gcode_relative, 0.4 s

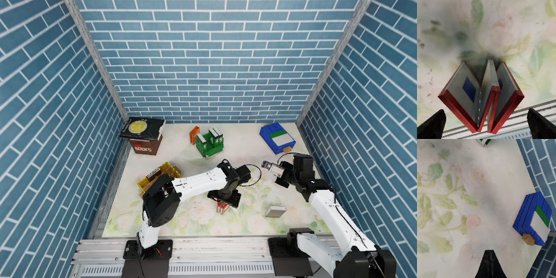R 294 -260 166, 68 23 -69, 71 -42 56, 0. L 177 -18 93, 0 -1 -100, -38 -93 1, 90. Camera -130 60 895, 65 -1 -76, -1 -100 1

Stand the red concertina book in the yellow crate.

T1 G91 G1 X-0.4 Y0.0 Z-0.2 A0.0 B0.2 C0.0 S0.2
T2 G91 G1 X-0.2 Y-0.3 Z-4.9 A0.0 B0.0 C0.4 S50.4
